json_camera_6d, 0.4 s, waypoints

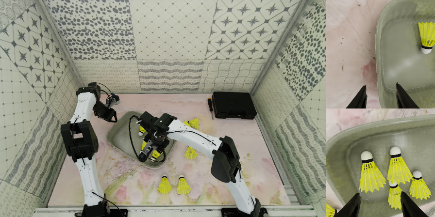R -42 185 842, -18 52 84, -78 -59 19, 58. L -281 62 953, 31 52 80, 84 25 -48, 42. Camera 878, 0 -64 -77
{"right": {"position": [-0.042, 0.185, 0.842], "rotation": [-0.596, 0.621, -0.510, -0.783, -0.591, 0.195], "gripper": 0.058}, "left": {"position": [-0.281, 0.062, 0.953], "rotation": [0.447, -0.818, 0.362, 0.841, 0.246, -0.483], "gripper": 0.042}}

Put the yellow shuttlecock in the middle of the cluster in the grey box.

{"right": {"position": [0.028, 0.153, 0.849], "rotation": [-0.757, 0.499, -0.421, -0.638, -0.702, 0.316], "gripper": 0.076}, "left": {"position": [-0.281, 0.062, 0.952], "rotation": [0.447, -0.818, 0.362, 0.841, 0.247, -0.482], "gripper": 0.042}}
